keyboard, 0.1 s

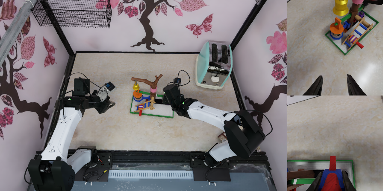R 152 816 464, -6 69 73, 98 19 -10, 32. L -165 738 380, 51 74 43, 64 0 -77, 41. Camera 918, 0 87 49, 100 0 0

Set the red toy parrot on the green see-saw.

R> f2 j1 x32 L> x1
